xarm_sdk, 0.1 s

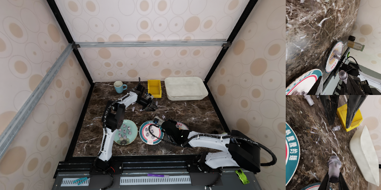R 278 -91 111, 87 10 -49, 48 -45 75, 14. L 371 -29 105, -23 -83 -50, 2 -52 86, 37. Camera -107 76 877, 62 -1 -78, -2 -100 0
right.set_servo_cartesian([277.7, -90.7, 111.1, 122.9, -26.0, 80.6])
right.set_gripper_position(130)
left.set_servo_cartesian([371.1, -29.0, 104.6, 120.3, 7.8, -10.9])
left.set_gripper_position(340)

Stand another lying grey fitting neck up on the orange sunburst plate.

right.set_servo_cartesian([218.7, -148.3, 90.9, 146.2, -30.1, 69.6])
right.set_gripper_position(76)
left.set_servo_cartesian([397.0, 11.4, 93.8, 133.8, -17.5, -21.9])
left.set_gripper_position(352)
